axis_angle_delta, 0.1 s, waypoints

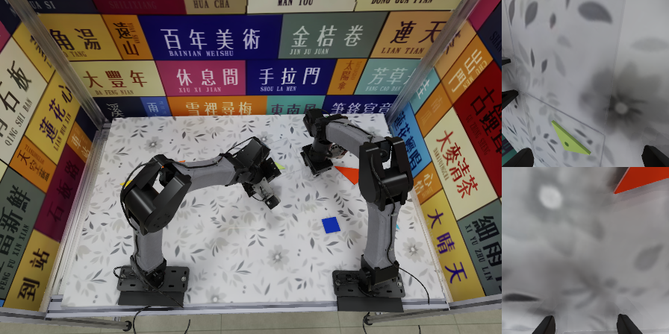R 380 -182 18, 0 0 -100, -92 -40 0, 51. L 313 -25 48, 25 -51 -82, -37 73 -57, 84. Camera -141 35 906, 51 0 -86, 2 -100 1

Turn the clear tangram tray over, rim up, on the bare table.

right gripper: 5.0
left position: 0.3 -1.9 -0.4; rotation: -0.58 -0.24 -0.78 3.5; gripper: 8.4
